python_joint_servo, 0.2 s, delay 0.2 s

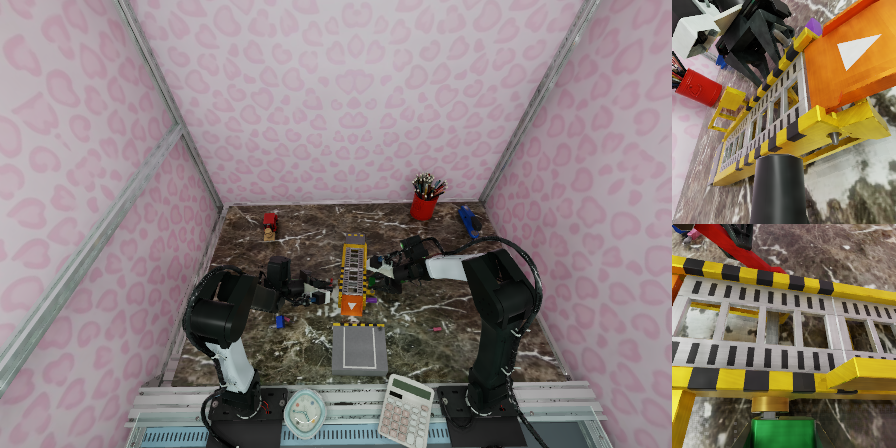R joints 19 113 58 -8 -44 -54, 343 -59 29, 8 77 -63, 99 -11 0, 38. L joints -12 103 33 31 54 83, 318 95 60, 27 -89 -37, -71 7 -70, 12. Camera -122 59 876, 65 1 -76, -1 -100 -2
right.servo_j([0.324, 1.967, 1.020, -0.148, -0.775, -0.938])
right.gripper.move(0.038)
left.servo_j([-0.208, 1.796, 0.574, 0.542, 0.948, 1.443])
left.gripper.move(0.012)

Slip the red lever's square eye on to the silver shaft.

right.servo_j([0.324, 1.972, 1.025, -0.148, -0.780, -0.937])
right.gripper.move(0.025)
left.servo_j([-0.208, 1.816, 0.570, 0.570, 0.962, 1.448])
left.gripper.move(0.000)
